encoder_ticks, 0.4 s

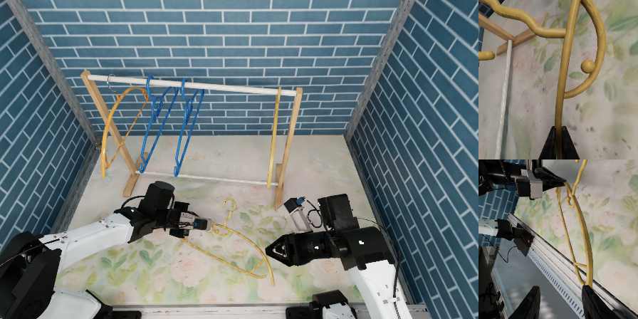R joints 10 44 53 -74 -46 0, 122 -162 237, 18 75 -63, 42 -64 -65, 41. L joints -32 84 43 -7 27 68, 271 46 108, 27 -71 -65, -85 14 -51, 7. Camera -135 -65 881, 65 -1 -76, -1 -100 1
2165,2553,2652,1208,1525,2051,41,1688,3003,2539,1972,2357,2818,7

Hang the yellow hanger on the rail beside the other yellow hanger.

2165,2553,2652,1208,1525,2051,42,1727,2971,2549,2011,2436,2851,0
